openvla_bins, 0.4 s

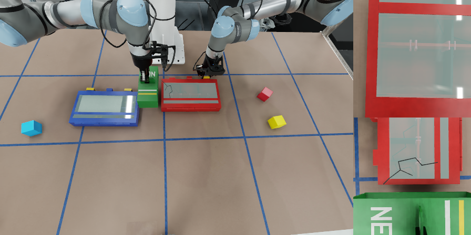R -137 -171 686, -5 41 91, 4 91 -41, 4. L 164 -224 841, -5 40 92, -100 1 -6, 37. Camera 704, 5 -42 -91

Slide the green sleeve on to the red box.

128 128 128 128 128 128 0 128 128 128 128 128 128 1
